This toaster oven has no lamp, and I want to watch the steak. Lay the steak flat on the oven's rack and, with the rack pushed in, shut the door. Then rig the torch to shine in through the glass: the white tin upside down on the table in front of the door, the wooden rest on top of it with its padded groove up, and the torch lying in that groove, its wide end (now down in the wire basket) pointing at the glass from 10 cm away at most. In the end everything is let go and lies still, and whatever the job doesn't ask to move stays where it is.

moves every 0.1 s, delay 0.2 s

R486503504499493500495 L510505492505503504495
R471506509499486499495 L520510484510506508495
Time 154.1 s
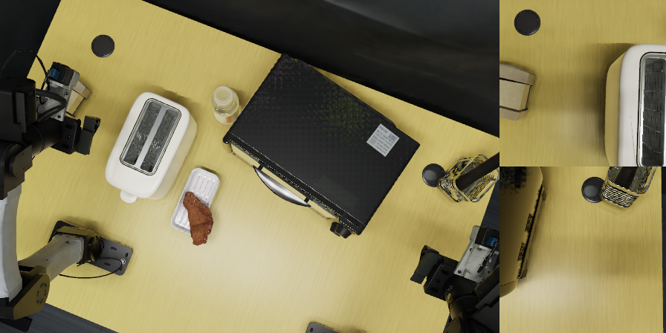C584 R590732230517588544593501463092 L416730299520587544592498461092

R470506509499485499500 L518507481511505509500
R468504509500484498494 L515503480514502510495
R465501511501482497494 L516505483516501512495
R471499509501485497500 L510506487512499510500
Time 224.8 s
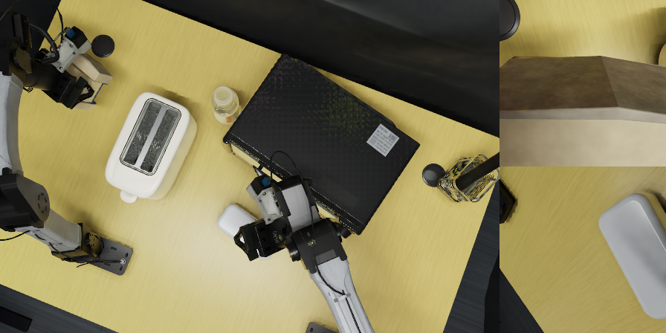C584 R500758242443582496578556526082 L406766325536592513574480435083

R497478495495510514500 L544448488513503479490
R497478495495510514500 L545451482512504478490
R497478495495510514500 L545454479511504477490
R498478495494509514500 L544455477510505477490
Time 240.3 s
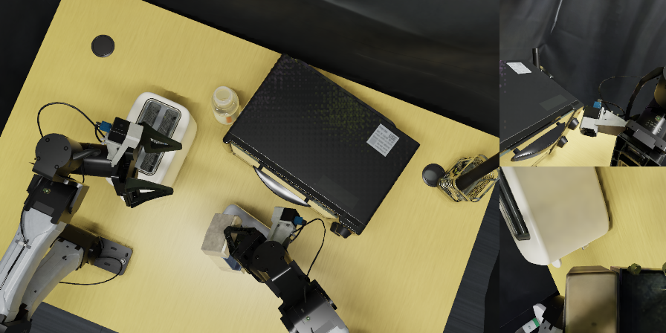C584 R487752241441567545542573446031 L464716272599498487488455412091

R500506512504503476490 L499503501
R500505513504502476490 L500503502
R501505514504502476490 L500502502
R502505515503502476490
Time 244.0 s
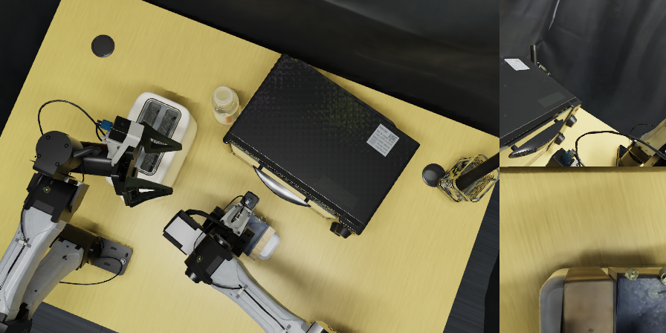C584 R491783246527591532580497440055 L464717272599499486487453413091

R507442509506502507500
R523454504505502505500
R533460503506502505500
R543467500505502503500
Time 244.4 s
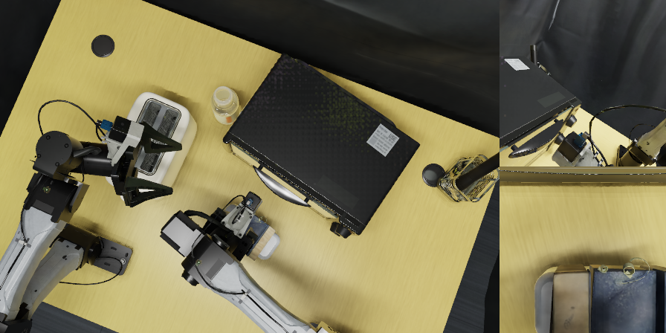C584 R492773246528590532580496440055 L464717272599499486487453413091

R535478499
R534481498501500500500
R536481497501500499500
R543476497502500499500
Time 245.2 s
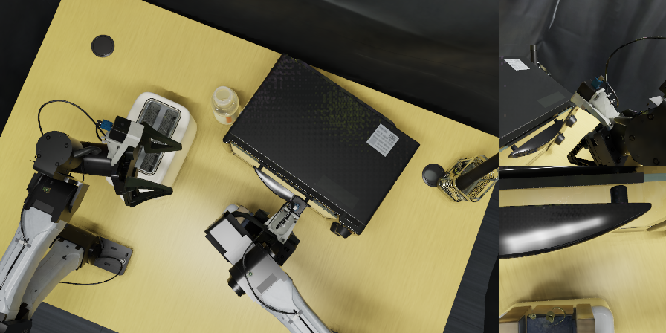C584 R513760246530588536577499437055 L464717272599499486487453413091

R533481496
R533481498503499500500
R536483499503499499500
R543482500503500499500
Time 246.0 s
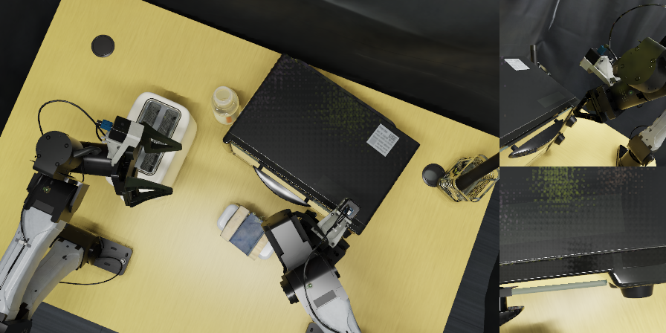C584 R539752246535586538574500433059 L464717272599499486487453413091

R544491504502497499500
R542492504502497499500
R540494504502496500500
R539496505502495500500
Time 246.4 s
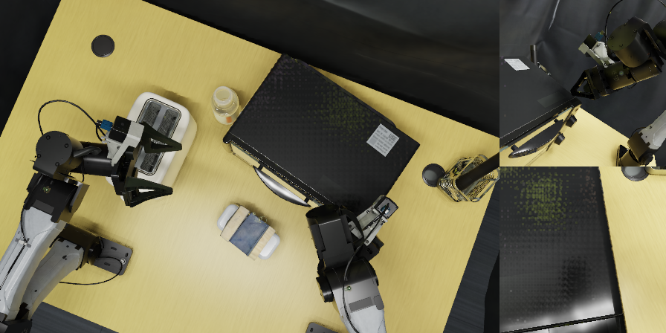C584 R555749248539583539572499430059 L464717272599499486487453413091

R539497506502495500500
R524497503501494501500
R522501505500494501500
R525505509501495502500
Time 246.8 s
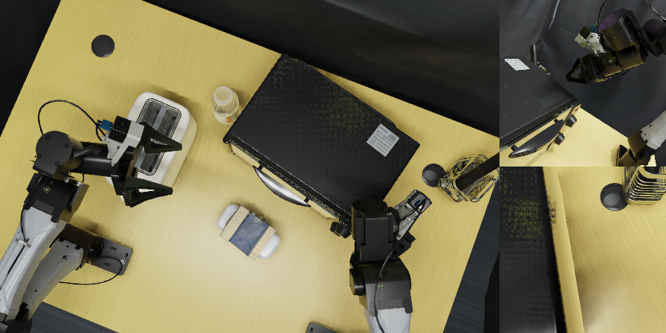C584 R569749250542582540571498429059 L464717272599499486487453413091

R534509512500497502500
R525510509499496502500
R524512511499495502500
R527511513500495502500
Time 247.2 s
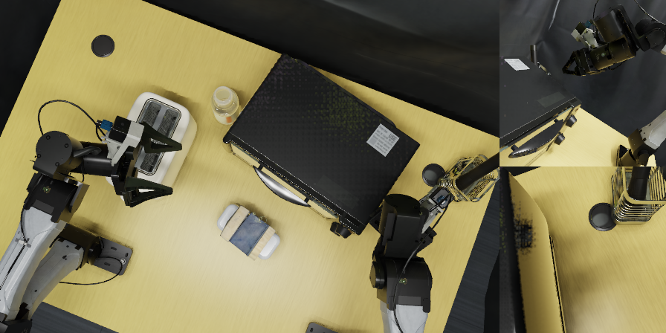C584 R579751254543581541570499429059 L464717272599499486487453413091

R535511514501496501500
R523510510500496502500
R522507512501495502505
R526502517504495501505
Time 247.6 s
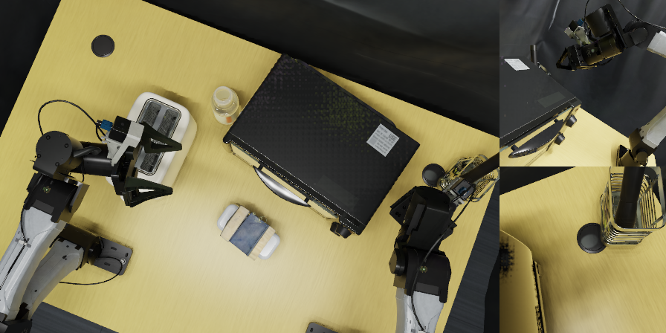C584 R590754257545580541569498428059 L464717272599499486487453413091

R535500520505497500500
R526498516504496501500
R526496518505496501500
R531493522507496500500
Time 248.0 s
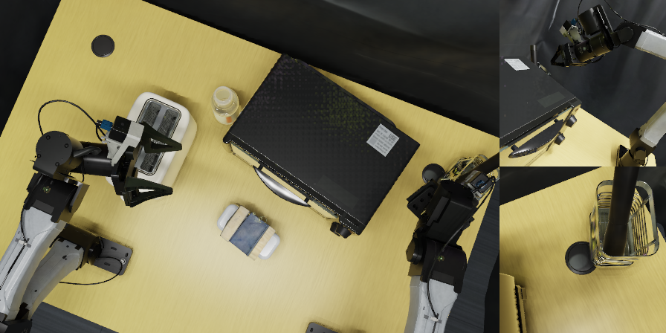C584 R600758260545580540569497428063 L464717272599499486487453413091

R538494524507497499500
R527495518505496500500
R527496518505496500500
R531493521507496499500
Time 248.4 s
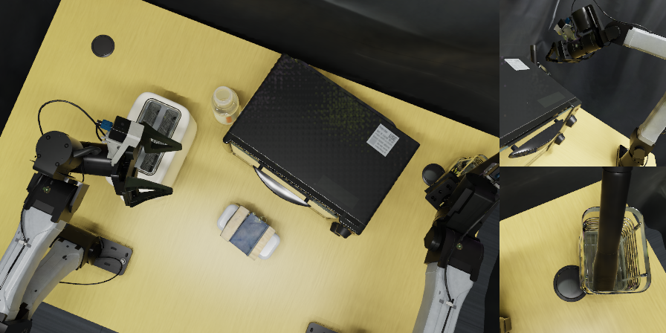C584 R609760264546578541568498427063 L464717272599499486487453413091

R536493522508497499500
R529495517506496500500
R523495516505496500500
R519494516505495500500
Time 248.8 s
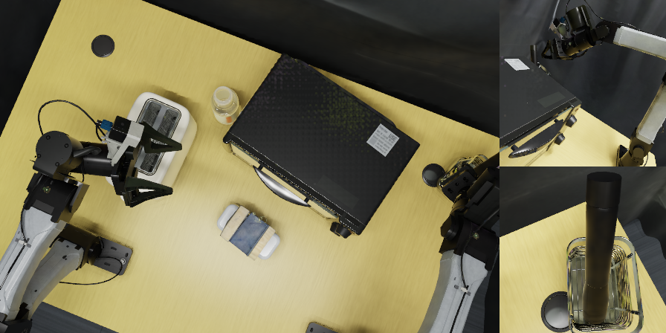C584 R620763268548577542567498426063 L464717272599499486487453413091

R519493516506496499500
R517494514506496500500
R515492513505496500500
R513491512505496500500
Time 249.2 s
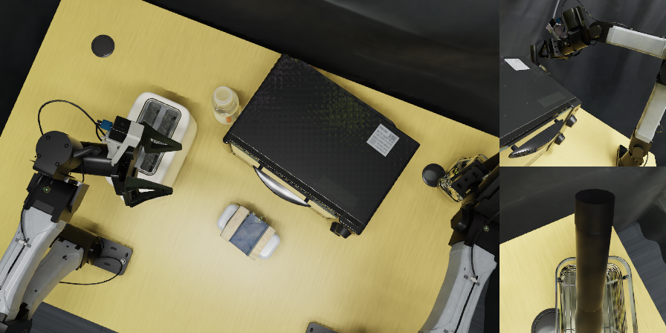C584 R625766271548577542568498427063 L464717272599499486487453413091

R512490512506497499500
R512490511506497500500
R513491511505497500500
R512491510505497500500
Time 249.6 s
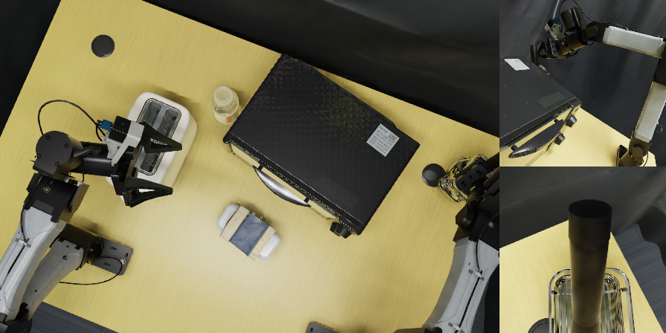C584 R627767272548577542568498427063 L464717272599499486487453413091

R509490509505497500500
R507488509505497500500
R506487509506497500500
R506487508506497500500
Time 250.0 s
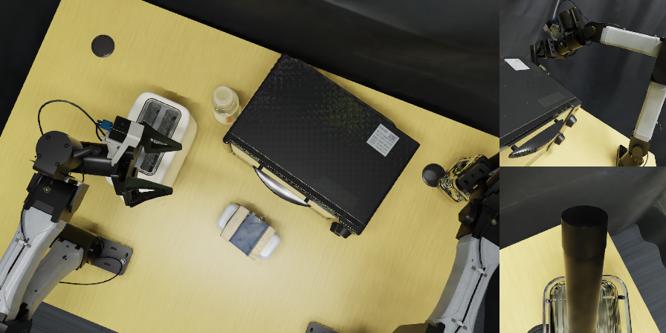C584 R629768273548577542568498427063 L464717272599499486487453413091

R506487508506497500500
R505488508505497500500
R504489506504497500500
R502493504503498500500
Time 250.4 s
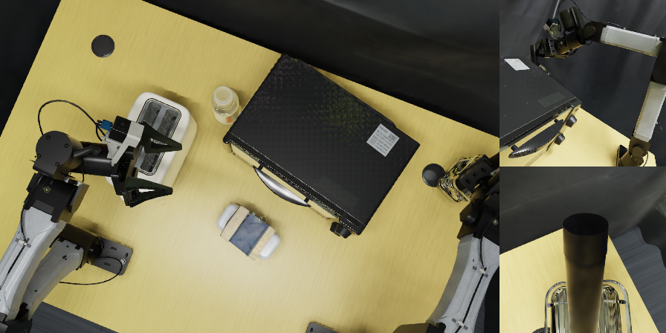C584 R630767273548577543568499427063 L464717272599499486487453413091

R500498502
hold
hold
hold
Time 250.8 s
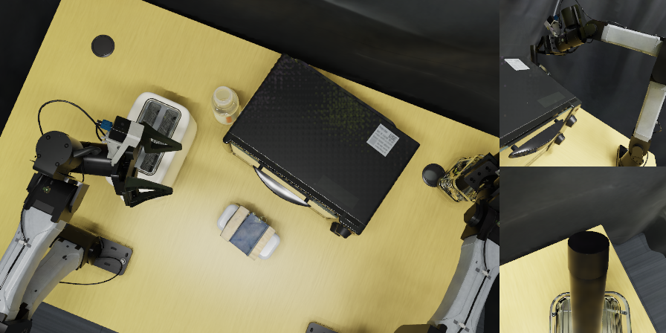C584 R631765275547575547570501428063 L464717272599499486487453413091

hold
R509506506
R515511511500502500500
R515513510
R512516508
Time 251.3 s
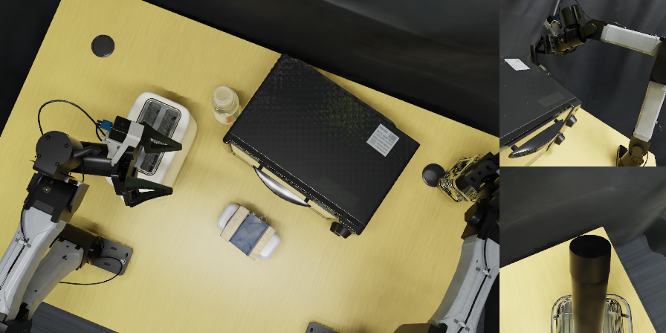C584 R633765277547574547570501428063 L464717272599499486487453413091

R510512508
R510509508
R507507505
R506507504
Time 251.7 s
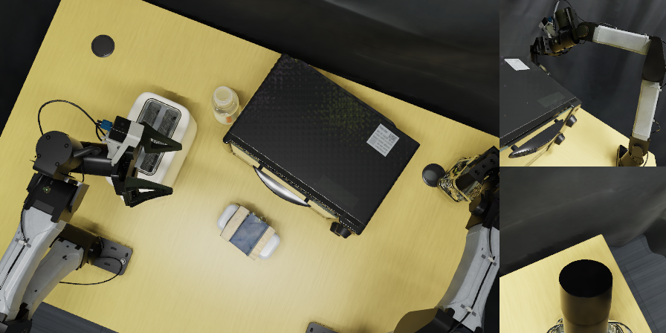C584 R636770279547575546569501428063 L464717272599499486487453413091

R505506505
R505506505
R505507505
R505508505
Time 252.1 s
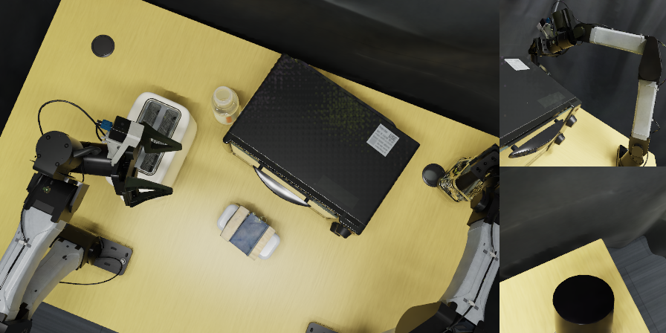C584 R638773281547575546569501427063 L464717272599499486487453413091

R506508505
R504505503
R503503502
hold
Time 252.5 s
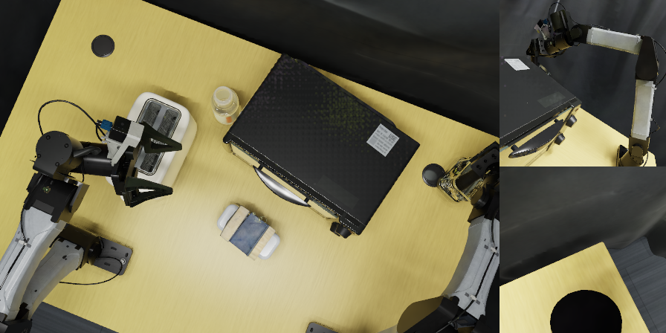C584 R639775282547575546569501427063 L464717272599499486487453413091

hold
hold
hold
hold
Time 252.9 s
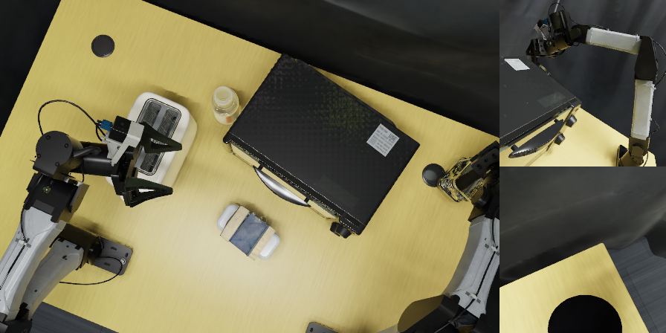C584 R639775282547575546569501427063 L464717272599499486487453413091

hold
hold
hold
hold
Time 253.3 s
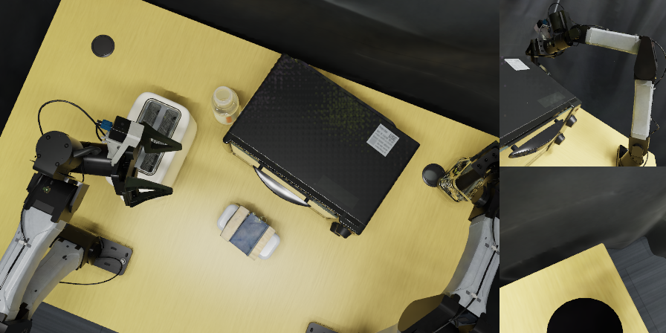C584 R639775282547575546569501427063 L464717272599499486487453413091

R500500499500500500460
R500500499500500500460
R499500500500500500460
R500500499500500500472
R500500499500500500472
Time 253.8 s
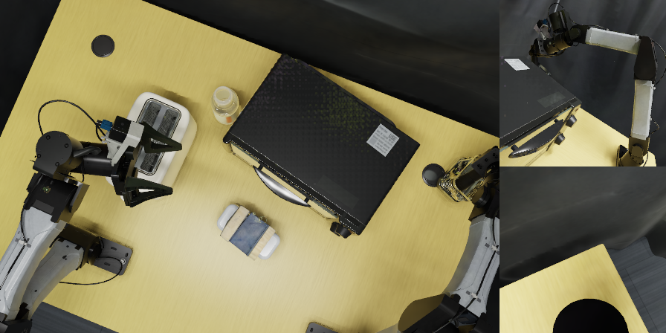C584 R639775282547575546569501427029 L464717272599499486487453413091

R500500499500500500472
R504491502501500498490
R507482505503500496490
R510466507503500495490
R511451508504501495490
R511436509504501496490
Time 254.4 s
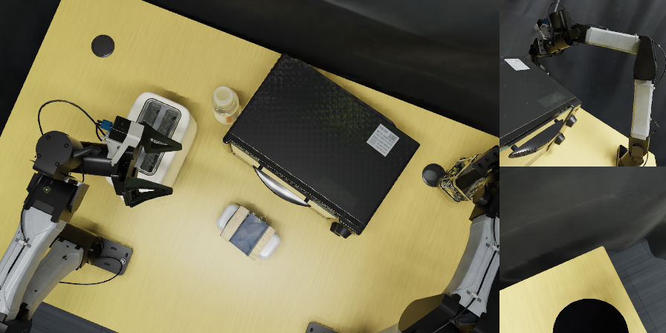C584 R640773283548575547569501428029 L464717272599499486487453413091

R510429509503501496490
R500431505502497496490
R491435501500493495490
R477456492498488495490
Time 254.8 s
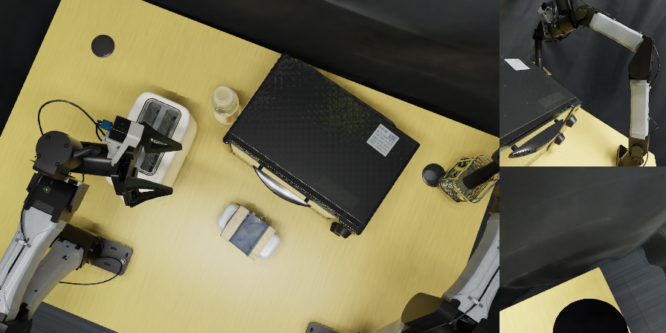C584 R643753286549573548569501428029 L464717272599499486487453413091

R468473489497484493490
R459487482495482494490
R453480477495481493490
R448471478498480492490
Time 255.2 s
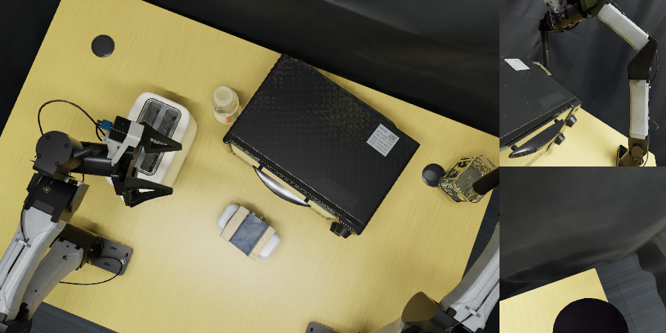C584 R638749281545576547577494436029 L464717272599499486487453413091

R448470479499480492490
R448476478498480493490
R450484476496480493490
R453488478495481494490
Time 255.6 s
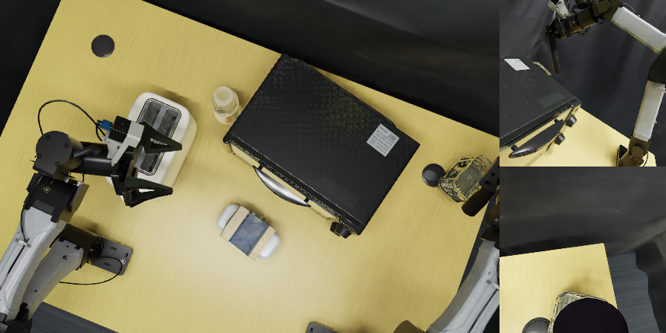C584 R626745274540576551586487451029 L464717272599499486487453413091

R453489477495480494490
R452490475494480494490
R454491475495481494490
R453490476495480494490
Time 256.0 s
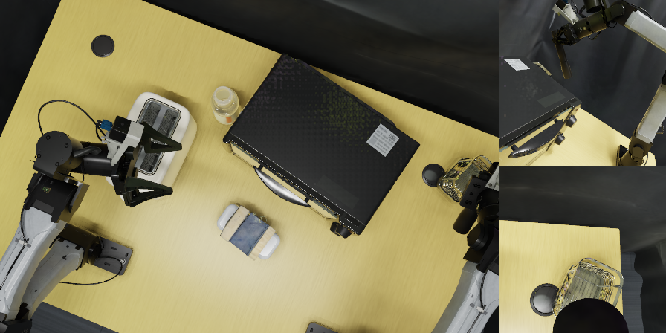C584 R616744268535578552592481466029 L464717272599499486487453413091

R452492474495480494490
R455493475495481494490
R456493475495481494490
R455495474494480494490
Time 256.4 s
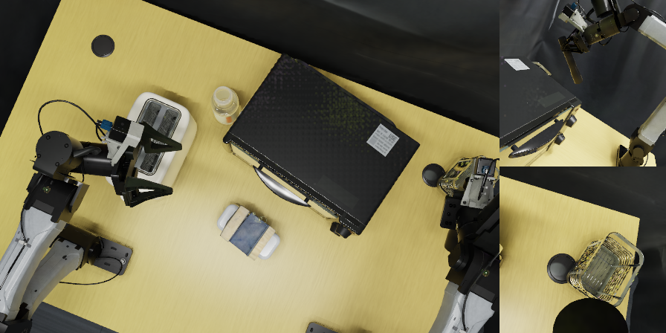C584 R604744261529580552596475484029 L464717272599499486487453413091

R458497475495481494490
R458497475495481494490
R457498472494480493490
R462499475494483494490
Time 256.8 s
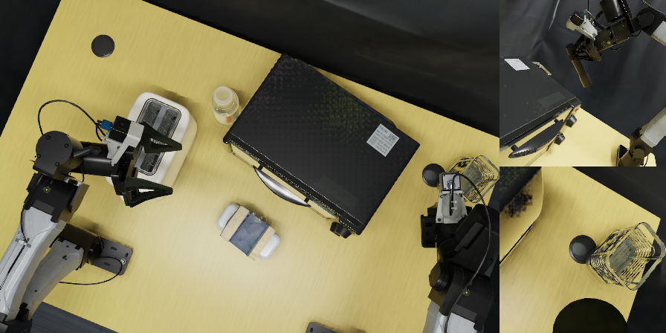C584 R593743255524582551595470503029 L464717272599499486487453413091

R463499475494482493490
R462500474494482493490
R466502475494484493490
R466501475494483492490
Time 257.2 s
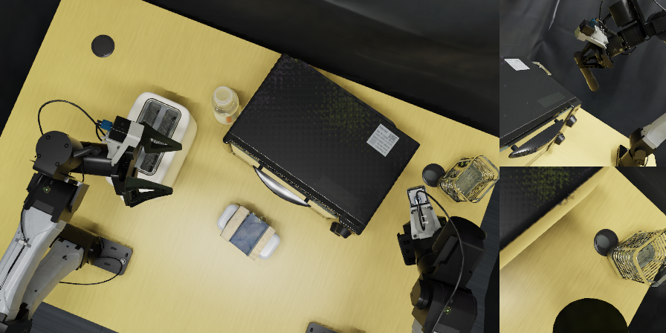C584 R581743249518585550592468523029 L464717272599499486487453413091

R465503473493482492490
R471503476494485493490
R471503476495484492490
R469504475494482491490
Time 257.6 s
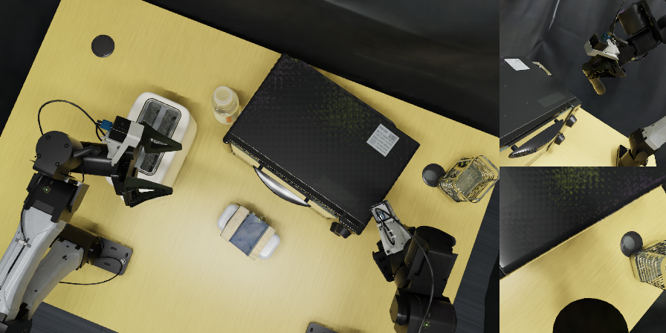C584 R568743242512588546583466545029 L464717272599499486487453413091

R474505477495485492490
R474505478495484492490
R471507476494482491490
R478506480495486493490
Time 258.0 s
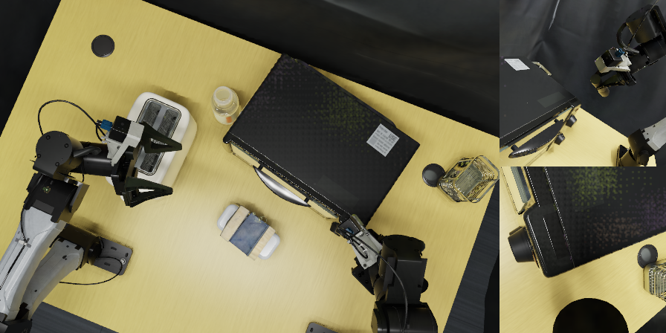C584 R559744238509590543572464560029 L464717272599499486487453413091

R478507481495485492490
R474509479494483491490
R467512478492478490490
R467514481492478489490
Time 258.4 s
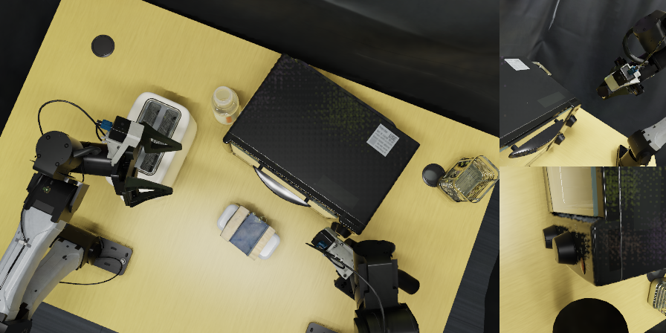C584 R550745234506592539559465573029 L464717272599499486487453413091

R468515484492478488490
R469516487492477488490
R470512489493477489490
R470509491495477490490
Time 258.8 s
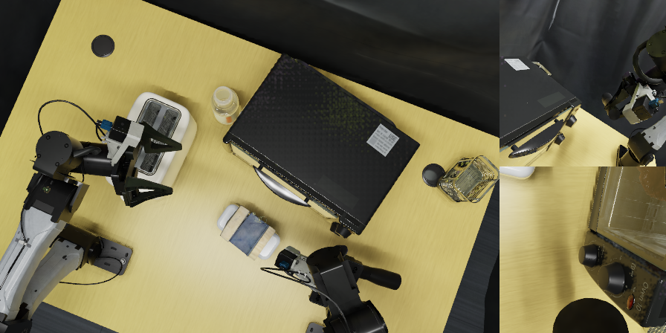C584 R536748230504594533535468588029 L464717272599499486487453413091

R469508493497476491490
R469506496498475491490
R469507497498475492490
R468508499498474492490
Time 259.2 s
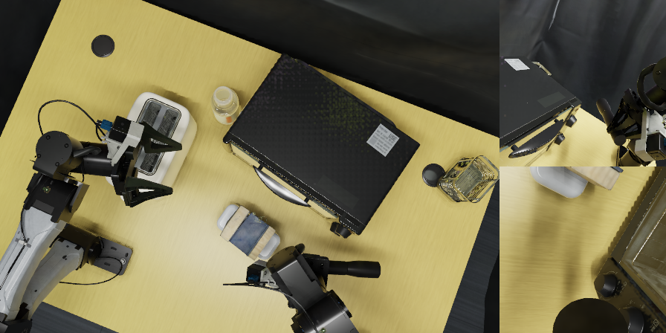C584 R523754227504597525506475597029 L464717272599499486487453413091

R469510500498474493490
R469511500498473493490
R470511500497473493490
R470511499497472493490
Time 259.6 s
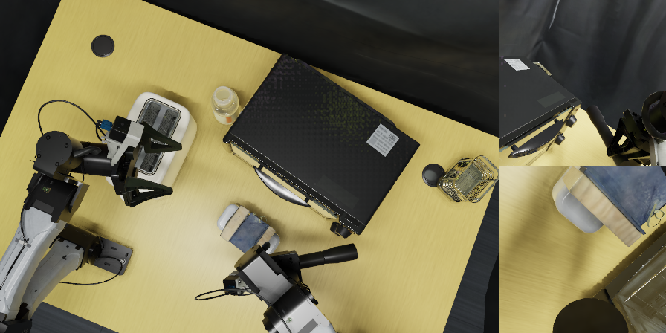C584 R512759228506598521480481596029 L464717272599499486487453413091

R469511499497472494490
R468511498496472494490
R468511498496471494490
R468512498496471494490
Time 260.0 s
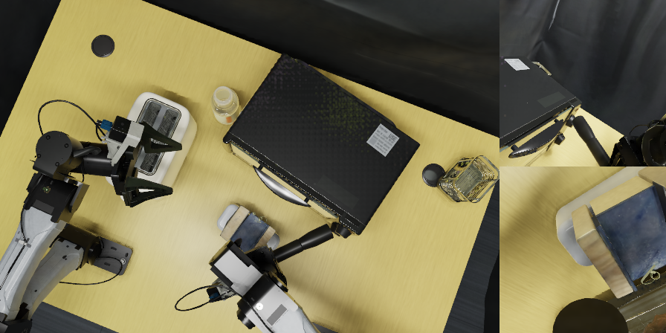C584 R503765229508598517454488588029 L464717272599499486487453413091

R468513498496471494490
R468514498496472494490
R477508497498479496490
R487511495498484496490
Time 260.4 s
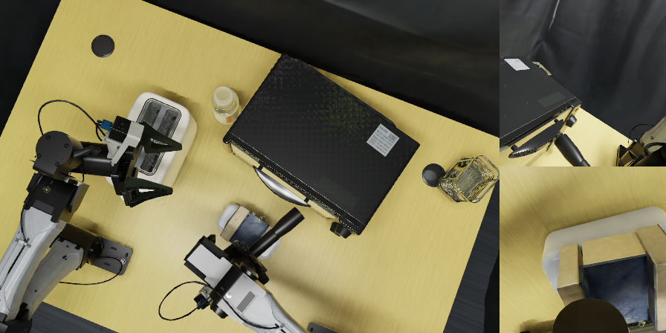C584 R492771230511599514432497573029 L464717272599499486487453413091

R493512494499488497490
R495515494498490497490
R498518491497492495490
R502519489497493494490
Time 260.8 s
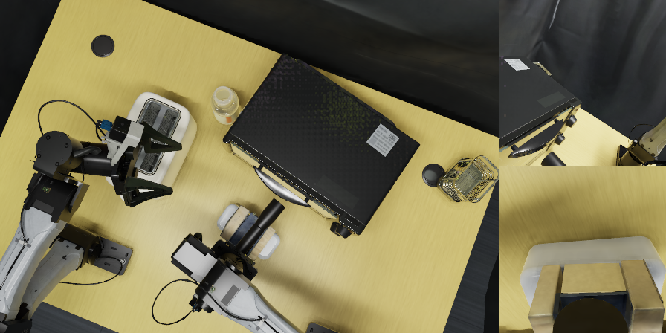C584 R488774231509599514423498564029 L464717272599499486487453413091

R502517491498495495490
R502513493499497497490
R502512495499498498490
R503512495
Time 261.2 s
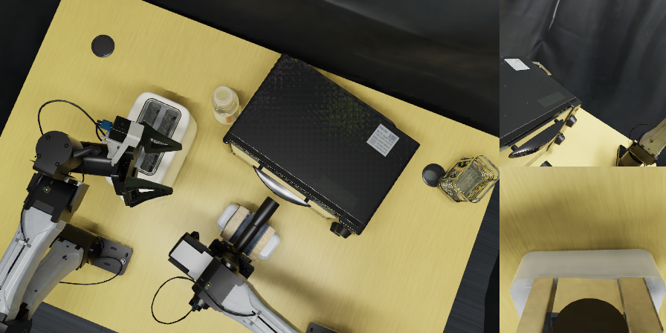C584 R487778231511599513421500562029 L464717272599499486487453413092

R504513496499499497490
R505511495499499497490
R506509494499499497490
R506507493499499497490
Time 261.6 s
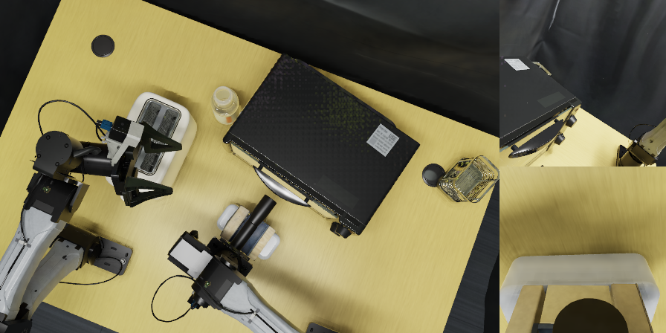C584 R486781232509599514421499561029 L464717272599499486487453413092

R506505493499498497490
R506505493499498497490
R506504493499499497490
R505502495
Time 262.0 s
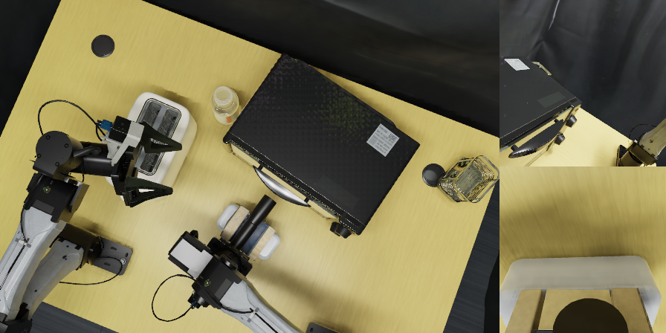C584 R486782231510599513421500561029 L464717272599499486487453413092

R503500496
R502500496
R501499497
R500499497
